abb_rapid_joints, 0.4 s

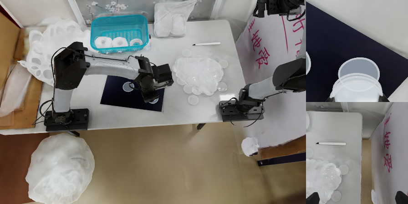R joints -12 75 97 -85 -7 -13, 268 -442 319, 47 2 -88, 3 -100 0, 95. L joints -79 118 84 -53 0 -6, 79 19 36, 2 -6 -100, -96 -29 0, 49. Camera -286 13 872, 37 -1 -93, -6 -100 -1
T_ROB_R: MoveAbsJ [-12.2,75.4,97.1,-84.6,-6.7,-12.5], vmax, fine, tool0;
T_ROB_R: g_MoveTo 94.6;
T_ROB_L: MoveAbsJ [-78.8,117.8,83.7,-52.6,-0.1,-5.6], vmax, fine, tool0;
T_ROB_L: g_MoveTo 49.0;

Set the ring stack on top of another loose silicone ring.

T_ROB_L: MoveAbsJ [-79.1,121.4,88.7,-54.9,0.0,-5.8], vmax, fine, tool0;
T_ROB_L: g_MoveTo 42.8;
